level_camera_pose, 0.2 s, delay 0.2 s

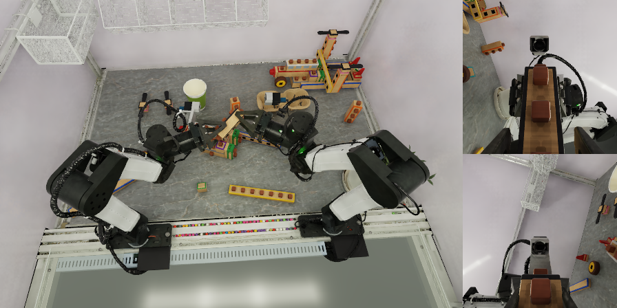R 12 613 452, -90 -11 43, 1 96 27, 31. L -37 622 416, 94 -11 32, -3 -96 -27, 53. Camera 844, -2 88 47, 100 2 0
R503653363410489543501596527031 L491656354594489532497404473053

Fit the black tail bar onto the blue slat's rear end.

R503653363410489543501596527000 L491656354594489532498404473054
